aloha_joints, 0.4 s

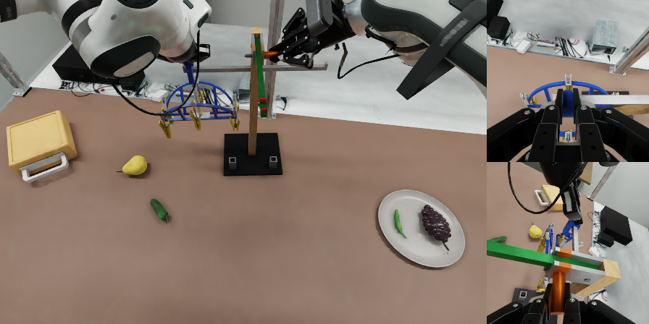R joints 22 39 10 -52 35 122 -93, 701 -8 482, 17 74 -65, 89 16 42, 17. L joints -22 20 -9 -86 38 132 -59, 728 217 424, 63 11 -77, 17 -99 0, 14. Camera 147 -15 839, 56 9 -82, 15 -99 0
[-0.383, 0.341, -0.165, -1.496, 0.667, 2.301, -1.024, 0.16, 0.387, 0.677, 0.169, -0.903, 0.609, 2.127, -1.617, 0.20]

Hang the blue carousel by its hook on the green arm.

[-0.382, 0.340, -0.173, -1.449, 0.646, 2.263, -0.993, 0.00, 0.387, 0.677, 0.169, -0.903, 0.609, 2.127, -1.617, 0.00]
